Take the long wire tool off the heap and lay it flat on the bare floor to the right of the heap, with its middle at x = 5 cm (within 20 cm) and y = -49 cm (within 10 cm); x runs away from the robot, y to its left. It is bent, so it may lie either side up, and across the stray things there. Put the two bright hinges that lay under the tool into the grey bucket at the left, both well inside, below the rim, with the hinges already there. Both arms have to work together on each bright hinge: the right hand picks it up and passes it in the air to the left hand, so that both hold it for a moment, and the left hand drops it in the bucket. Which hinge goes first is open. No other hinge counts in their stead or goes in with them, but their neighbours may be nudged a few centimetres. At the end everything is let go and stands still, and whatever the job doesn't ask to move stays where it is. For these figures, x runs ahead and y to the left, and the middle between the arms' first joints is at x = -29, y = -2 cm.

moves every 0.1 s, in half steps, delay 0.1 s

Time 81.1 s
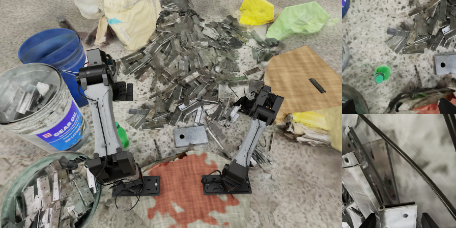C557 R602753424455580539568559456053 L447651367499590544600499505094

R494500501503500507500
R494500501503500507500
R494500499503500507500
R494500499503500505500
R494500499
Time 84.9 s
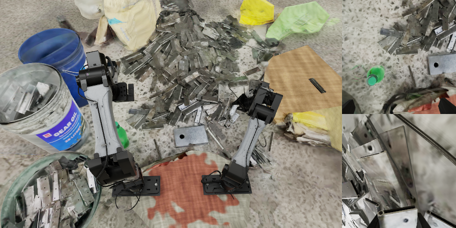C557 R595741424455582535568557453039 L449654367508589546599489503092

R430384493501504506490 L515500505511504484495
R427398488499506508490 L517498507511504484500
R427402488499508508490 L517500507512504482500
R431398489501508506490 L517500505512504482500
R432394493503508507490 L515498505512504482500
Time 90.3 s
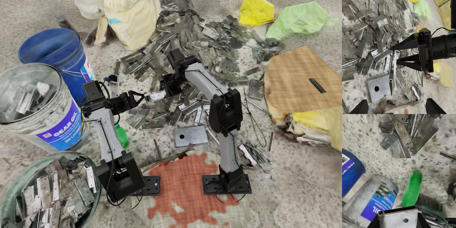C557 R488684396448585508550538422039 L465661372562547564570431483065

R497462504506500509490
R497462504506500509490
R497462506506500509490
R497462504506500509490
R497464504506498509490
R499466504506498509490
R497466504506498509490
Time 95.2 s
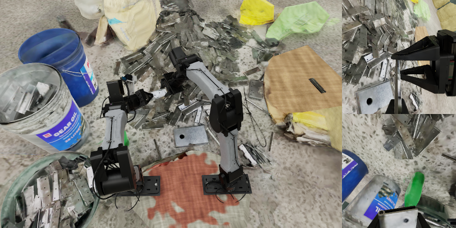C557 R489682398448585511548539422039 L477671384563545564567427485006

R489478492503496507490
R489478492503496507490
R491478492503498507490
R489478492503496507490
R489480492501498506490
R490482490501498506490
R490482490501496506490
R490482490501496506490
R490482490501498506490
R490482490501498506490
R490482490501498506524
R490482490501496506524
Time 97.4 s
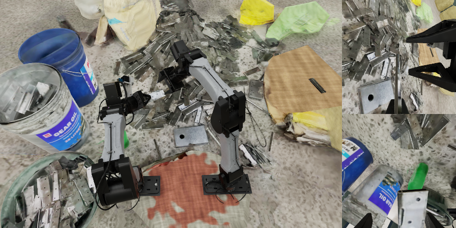C557 R491670397442581511549546426061 L473667378555548568571430491006

R613570515494500468500 L409456475504468535495
R612578511494498466500 L407454477504468535495
R614578511494498464500 L407456475501468537495
R614576511496498465500 L407454473501468537495
R616574511496498467500 L407452473503468537495
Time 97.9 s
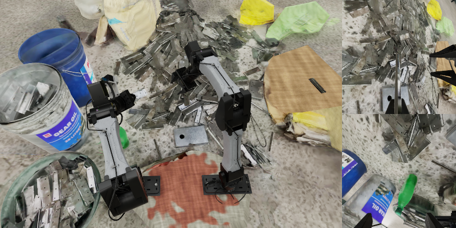C557 R508679401450586510554540426061 L455658373531556577583444507006

R616576509496496467500 L407452473503468537495
R616574511496496467500 L408452471503468537495
R616574509496496467500 L408450471503468537495
R614578509494496466500 L406448470503468539495
R614582509494496466500 L406444470503468539495
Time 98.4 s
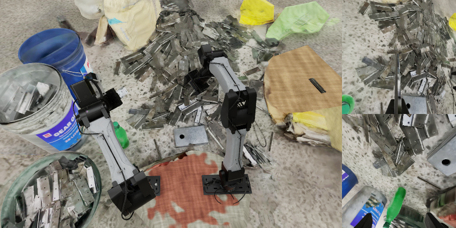C557 R524686403458590511559536428061 L439651369506558581588458524006

R614582511494496466500 L406442470503468539495
R616588509492496466500 L404444472501468539495
R616592509490496466500 L402446472501468539495
R617598507486496467500 L402448472499466536495
R617604505484494466500 L402446472499466536495
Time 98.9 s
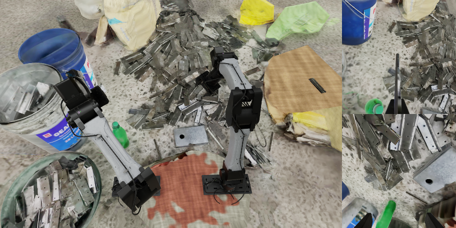C557 R539692407466593514563534430061 L425643364484557581588472538006

R615604503484494466500 L402442472501466539495
R616602499484494466500 L400440469501466539495
R616598499484496466500 L396438468501464541495
R616598497483496468495 L393434474502464543495
R617600495483496468495 L391432476504464543495
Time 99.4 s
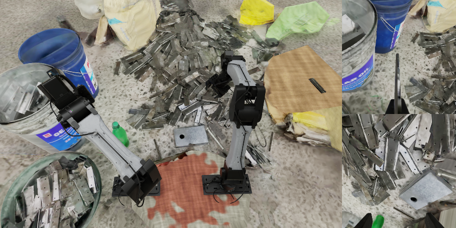C557 R555701411475596514567527431059 L410638360462555574583485554006

R617600495483496468500 L388438477503462539495
R615598493482496468500 L386438479502458535495
R616598491481496470500 L384442480499454526495
R616596491481494470500 L384446480498450520495
R617590493483494470500 L382454480497446514495
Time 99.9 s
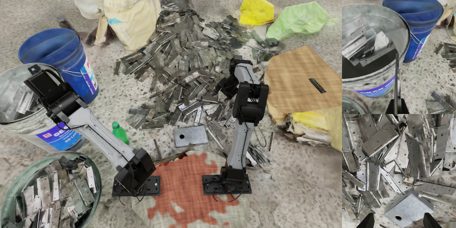C557 R570712413484598512571520432057 L393634359444553563573495568006

R618584498485496469500 L382464478498444510495
R616584497485496469500 L385476474497442507495
R617584495485496471500 L389486471495440505495
R611590492483496470500 L398498469494442501495
R608594488483496470500 L402506468494444497495
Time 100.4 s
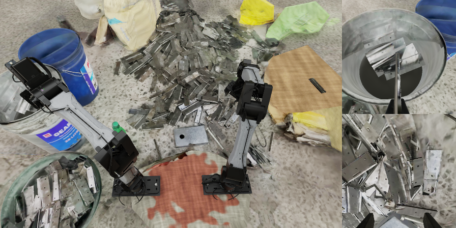C557 R587720417494599514574514434057 L374635360431558543552498585006

R597602481482496474500 L411518467494448491495
R587608480482498478500 L415528464492450486495
R573612477483500483500 L426534462492452486495
R562610473483500485500 L438536462492458488495
R550602471482500487500 L450530462492462490495
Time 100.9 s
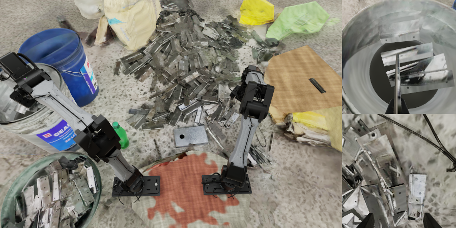C557 R597733420500599514576510436057 L360646360433570524530497595006

R541584465482500487500 L462510464493470497495
R538584460480502488500 L465500467494474501495
R537584456478504490500 L467498467493476503495
R537586454478504490500 L465500467493476503495
R536586450478504490500 L465504469493478503495
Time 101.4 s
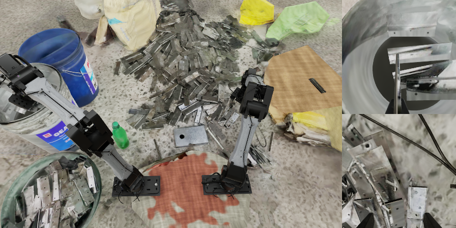C557 R599738421501599516577510436057 L357649359435574518523497597006

R533580451478504490500 L467504469494478501495
R533578451478504490500 L469502470493480503495
R533578451478504490500 L469498472493480505495
R534580449475504491500 L471500470491480504495
R532574447475504491500 L473496471493482505495
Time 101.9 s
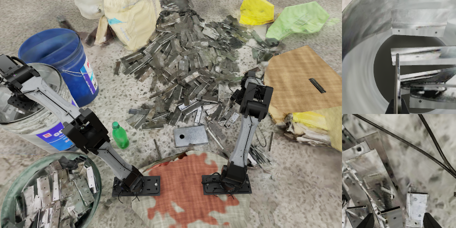C557 R600741421501599517577510436057 L354653359438577514518497598006

R530568447475504491500 L477492471493484507531
R530560451478504490500 L479488470493484507531
R529556453478502490500 L481486470492486509522
R527558452478502490500 L483494470493486507500
R528558450478504490500 L485506471491488504500
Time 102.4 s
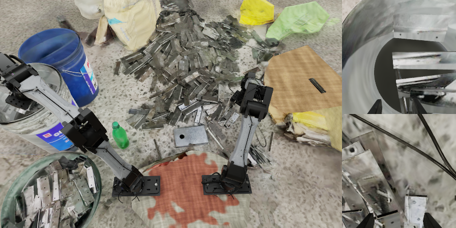C557 R600743421501599516577510436057 L353651359437576513516496599035

R528558450477504492500 L485506471491488502500
R528558448477504492500 L485506471491488504500
R526558448477504492500 L485504471491488504500
R526558448477504492500 L485504471491488504500
R526558448475504491500 L485502473491488504500
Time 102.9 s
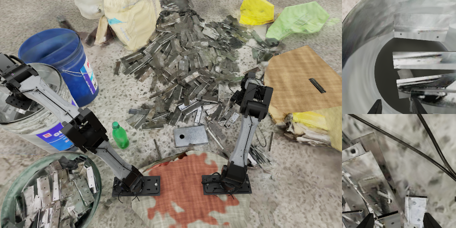C557 R600743421501599516577510437057 L353651359437576513516496599035

R526558448475504491500 L485502473491488504500
R526558448475504491500 L485502471491488504500
R526558448475504491500 L485502471491488504500
R526558448475504491500 L485502473491488504500
R526558448475504491500 L485502471491488504500
R523550451479504492500 L485502471491488504500
R519532463485502493500 L485502473491488504500
R512512480491500494500 L485502473491488504500
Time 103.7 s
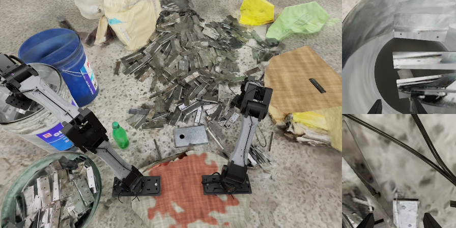C557 R603750416504600508576503435057 L353651359437576513516496599035

R506502491495500495500 L485502471491488504500
R503502493 L485502471491488504500
R503502494 L485502471491488504500
R501502494 L485502473491488504500
R501502496 L485502473491488504500
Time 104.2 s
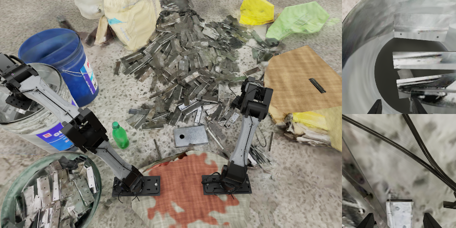C557 R604750415505600508576501435057 L353651358437576513516497599035

R501502496 L486502475491490502500
R501502496 L488502479493490503500
L490504480493492503500
L490504480493492503500
L489504482493492503500
L489504482493492503500
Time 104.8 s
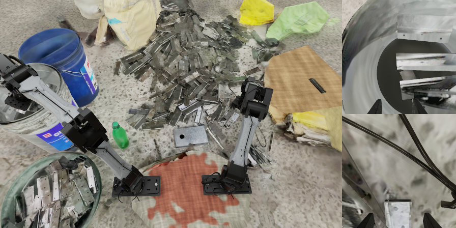C557 R604750415506600507576500435057 L352651357436576511515497599035

L489504482493492503500
L489504482493492503500
L489504482493492503500
L491504484494492501500
L494504489496494501500
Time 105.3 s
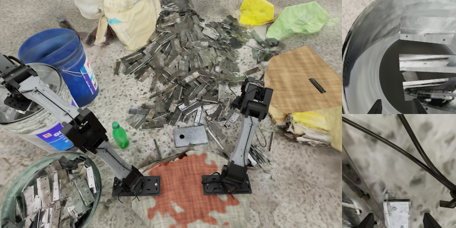C557 R604750415506600507576500435057 L351651356435575509512499599035

L497506495
L498504498
L498504500
L500506500
L500506500
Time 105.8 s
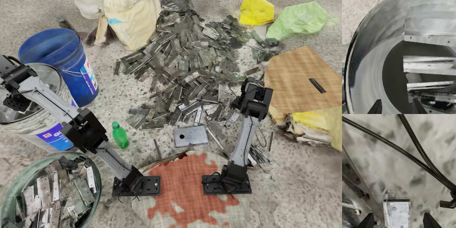C557 R604750415506600506576500435057 L351651355434575507511500599035

R498502500500500500484 L500504500
R494506497500500502484 L500504500
R491512494500500500466 L500504502
R490518490500500502473 L500504500
R488530490500500502486 L500504500
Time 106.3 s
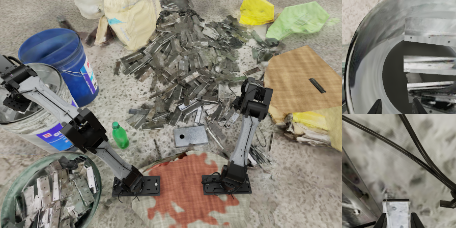C557 R603751413505600505576499435016 L351651355434575507511500599035

R490534498 L500504502
R491540502 L500504500
R491542502 L500504500
R491532504 L500506500
R493528505 L500504502
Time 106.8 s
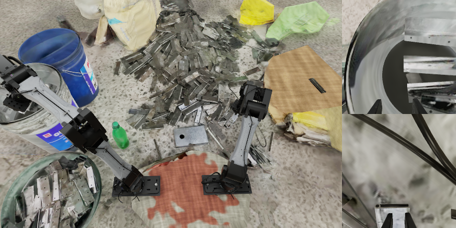C557 R603755412505600504576499435015 L351651355434575507511500599035

R491528504 L500504500
R493528503504502501500 L500504500
R498528502504504501500 L500504500
R500528498504510499500 L500504500
R505528493504514499500 L500504500
R510528490504516499500 L500504502
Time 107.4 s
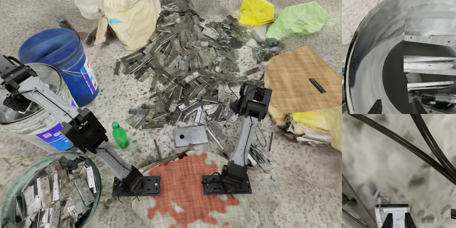C557 R603755412505600505574499433015 L351651355434575507511500599035

R512526488502518500500 L500504500
R508528489502514500500 L500504502
R513528486502516500500 L500504502
R517528483500518500500 L500504502
R517528483500516500500 L500504502
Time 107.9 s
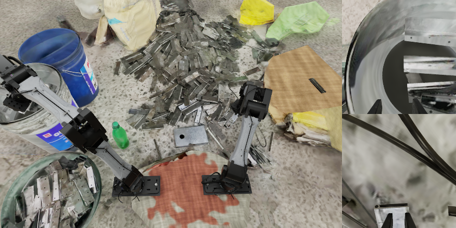C557 R603755412505600506570501429015 L351651355434575507511500599035

R517528483500512498500 L500504502
R517528483500510498500 L500504502
R515528483498508498500
R515528483498508498500
R515528483498508498500
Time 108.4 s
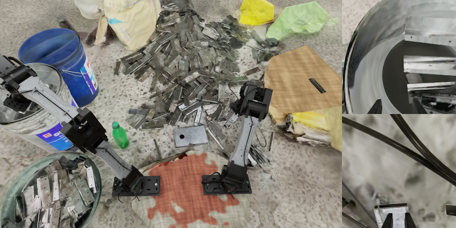C557 R603755412505600506569501427015 L351652355435576506511501599035

R515526483498508498500
R515528483498508498500
R515528483498508498500
R518526481498508498500
R520526479498508498500
R523522474498510498500
R526520470498514498500
R531520467498514498500
R533518463496516497500
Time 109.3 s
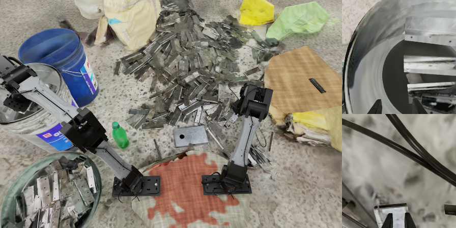C557 R603755412504600508567503426015 L351652355435576506511501599035

R536516460494516497500
R539514456493516497500
R537514456491514494500
R532514459491512494500
R527512464491508494500
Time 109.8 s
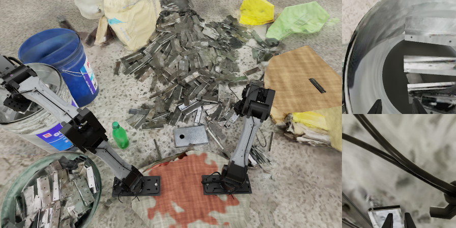C557 R605756411503599510564505423015 L351652355435576506511501599035

R525512464491508494500
R525512464489508494500
R525512464491508492500
R527512464491508492500
R527512464491508492500
R527512466489508494500
R527512464489508494500
R519506475489508494500
R513502484491506494500
R504492501491506492500
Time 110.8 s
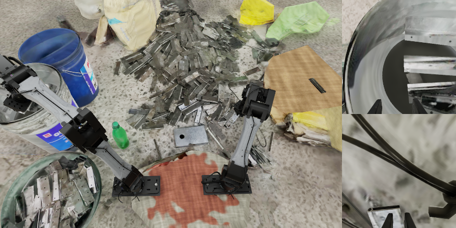C557 R606756410504600509563504422015 L351652355435576506511501599035

R490486521493504495500
R490486522494502497500
R487486528
R486490530498498500500
R490494521
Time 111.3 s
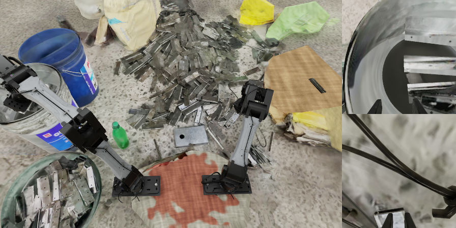C557 R606754414507600506562501422015 L351652355435576506511501599035

R490498519
R491500517498498500500
R492498521
R493504517
R492508511
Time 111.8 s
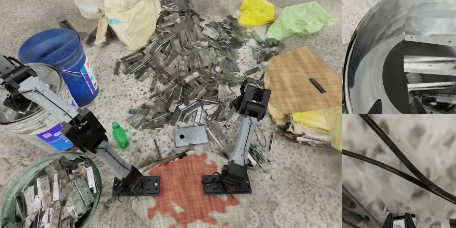C557 R605755418506600506563500422015 L351652355435576506511501599035

R495506507
R495508507
R494508509
R494508509
R494506509
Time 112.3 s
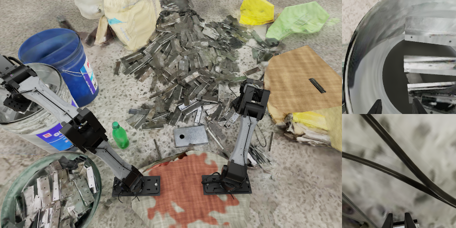C557 R605757417506600505563500422015 L351652355435576506511501599035

R495504507
R493502507
R493502507
R493502507
R493502505
R493502507
R493502507
R493502507
R493502507
R493502507
R493502507
R493502507
R493502507
R493502507
R493502507
R493502507
R493502507
R493502507
R493502507
R493502507
R493502507
R493502505
R493502503
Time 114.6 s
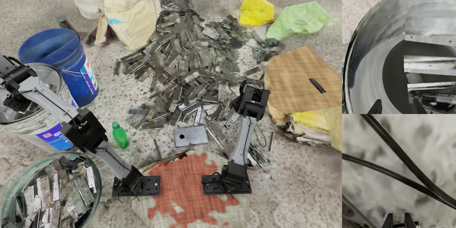C557 R605757418507600505563499422015 L351652355435576506511501599035

R496502501
R498502502
R496502501
R496502497
R495502495
R494502487
R493502480
R495502473
R497502471
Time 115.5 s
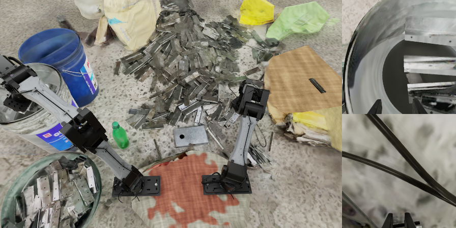C557 R605757418508599507563501422015 L351652355435576506511501599035

R501500464
R502502458493500503500
R503502450491500504500
R500502445489498504500
R501502441489498506500
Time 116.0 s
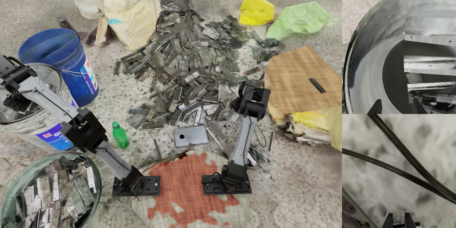C557 R605757417509599511563503423015 L351652355435576506511501599035

R503502440487500506500
R504502446489500506500
R504502446489500506500
R505502442489500506500
R504502444487500506500
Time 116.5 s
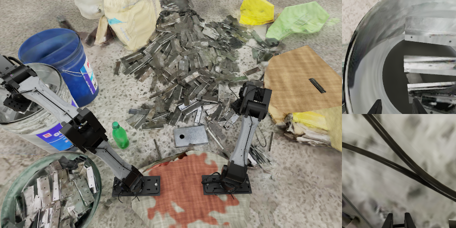C557 R605757414509599511563503423015 L351652355435576506511501599035

R504502448487500506500
R502502456489500506500
R502500456489500506500
R502500456487500506500
R502502456487500506500
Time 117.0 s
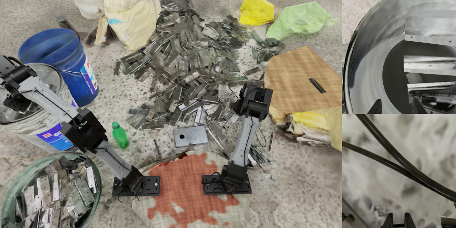C557 R605757413509599511564503423015 L351652355435576506511501599035

R502500456487500506500
R502500456487500506500
R502500456487500506500
R502500456487500506500
R502500456487500506500
R499500459489502506500
R498500465489500504500
R496500467491500504500
R498500469491500504500
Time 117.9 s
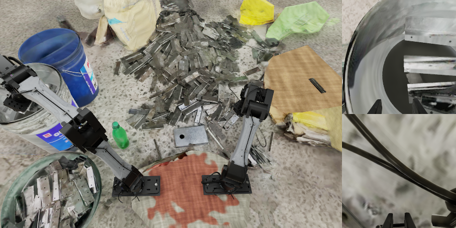C557 R606757411508599510564502423015 L351652355435576506511501599035

R498500469491500504500
R497500471491500504500
R497500471491500504500
R496488477491500504500
R493476480491498504500
R485462481491496504500
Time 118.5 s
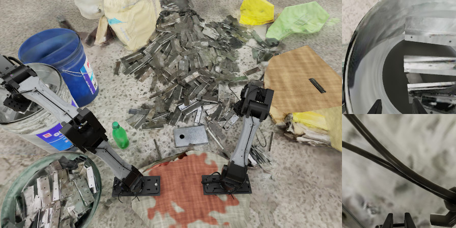C557 R606757410508599508564501423015 L351652355435576506511501599035

R478448488493494503500
R464448477498492502500
R451450468502490500500
R440454462506490499500
R440462473511490498500
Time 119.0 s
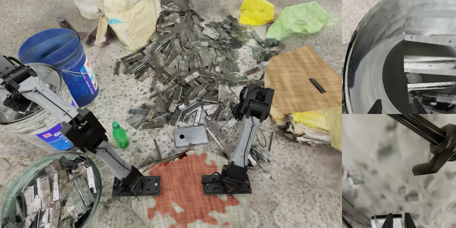C557 R598754399505600499566496425015 L351652355435576506511501599035

R445468480515490497500
R451466489519492495500
R452462493521494494500
R452462497523494494500
R455464500521496494500
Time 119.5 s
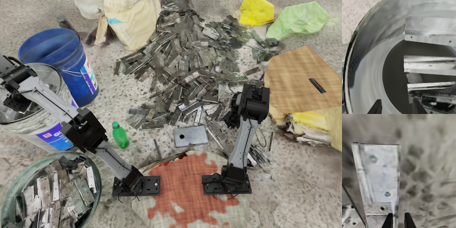C557 R585754386504600497571495430015 L351652355435576506511501599035

R463468503521496496500
R472470511521498496500
R486472520519500495500
R491476527519500495500
R493482527519500495500
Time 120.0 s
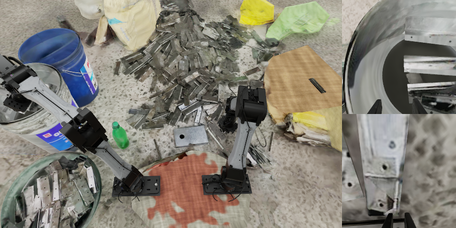C557 R578754381504600498573495432015 L351652355435576506511501599035

R495486526517500497500
R499488528517500497500
R502490535517500497500
R502496531515500497500
R503496529513500496500
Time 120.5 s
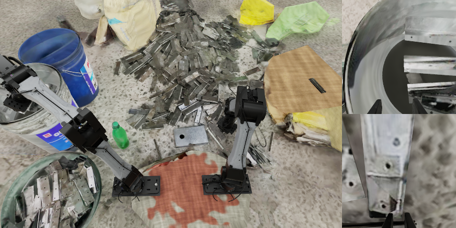C557 R578755382505600501573497432015 L351652355435576506511501599035

R502500525511500498500
R500508520509500498500
R501508518509500498500
R501504518509500498500
R501502518509500498500
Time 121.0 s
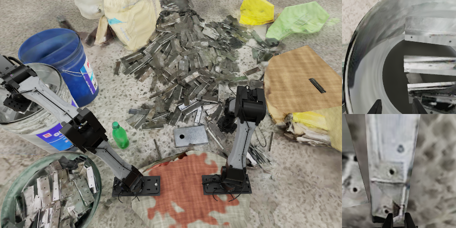C557 R578756382505600502573498432015 L351652355435576506511501599035

R501502518509500498500
R501502518509500498500
R501502518509500498500
R501502518509500498500
R501502518509500498500
R501502518509500498500
R501492518509504498500
R501482518509506498500
R498480524509510498537
R495478528509514498537
R490480533510512502519
R487482536511506504500
